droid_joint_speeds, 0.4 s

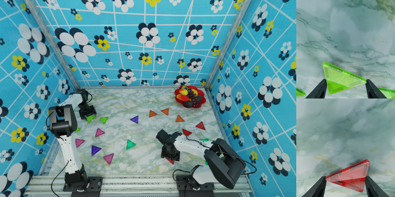R joints 42 80 34 -45 0 54, 136 -183 16, -3 -1 -100, -21 -98 2, 62. L joints 10 130 101 -61 0 -18, 427 376 21, -1 0 -100, 47 -88 0, 62. Camera -116 -49 898, 64 -1 -77, -1 -100 0

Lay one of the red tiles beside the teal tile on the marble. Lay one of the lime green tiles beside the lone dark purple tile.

[0.26, 0.22, 0.39, -0.15, -0.02, 0.18, 0.46, -0.16, -0.15, 0.05, -0.21, 0.00, -0.01, 0.46]
